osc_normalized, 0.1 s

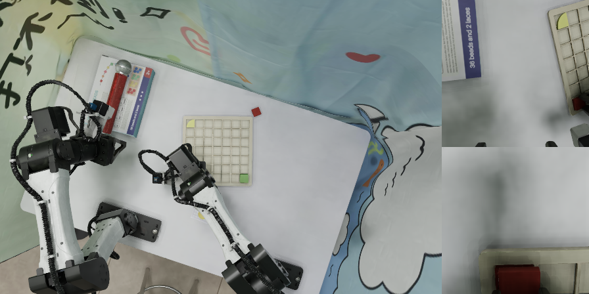R 192 88 24, -6 19 -98, 96 29 0, 24. L 230 293 172, 31 -33 -89, 0 -94 34, 39. Camera 272 18 1034, 4 1 -100, 31 -95 0

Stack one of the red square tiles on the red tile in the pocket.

[-0.009, -0.009, 0.003, 0.000, 0.000, 0.000, 0.59, 0.000, 0.000, 0.000, 0.000, 0.000, 0.000, 0.16]
